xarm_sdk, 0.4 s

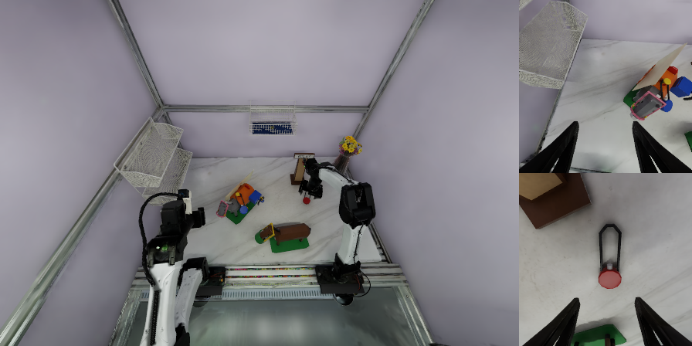R 385 -230 69, 5 1 -100, -35 -94 -2, 70. L 202 325 249, 77 8 -64, 10 -99 0, 71. Camera -125 63 892, 63 -2 -77, -1 -100 1
right.set_servo_cartesian([385.2, -229.9, 68.8, -178.7, -2.5, -20.6])
right.set_gripper_position(630)
left.set_servo_cartesian([201.8, 325.4, 249.1, -179.9, -50.5, 5.8])
left.set_gripper_position(636)

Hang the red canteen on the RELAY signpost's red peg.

right.set_servo_cartesian([386.1, -231.1, 59.3, -179.8, -0.8, -21.0])
right.set_gripper_position(637)
left.set_gripper_position(639)
